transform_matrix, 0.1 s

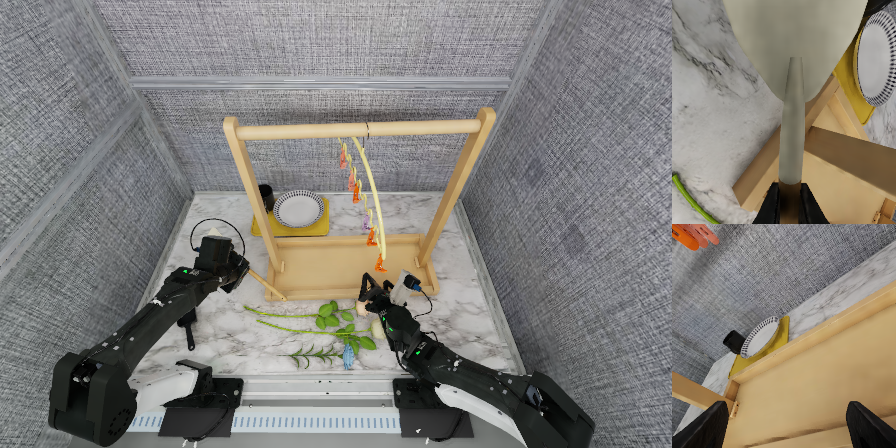R 257 -165 158, 97 21 -14, 7 -77 -64, 81. L 310 228 137, 60 -14 -78, 60 -56 57, 13. Camera -124 -51 892, 62 0 -78, 0 -100 0
right matrix: 0.245 0.074 0.967 0.257 -0.607 -0.766 0.212 -0.165 0.756 -0.638 -0.143 0.158; gripper: 0.081
left matrix: 0.521 0.604 0.603 0.310 0.816 -0.560 -0.143 0.228 0.252 0.566 -0.785 0.137; gripper: 0.013

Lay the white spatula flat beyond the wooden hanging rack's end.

right matrix: 0.181 0.005 0.983 0.243 -0.807 -0.571 0.151 -0.147 0.562 -0.821 -0.099 0.170; gripper: 0.071
left matrix: 0.309 0.504 0.807 0.308 0.918 -0.379 -0.114 0.190 0.248 0.776 -0.580 0.165; gripper: 0.000
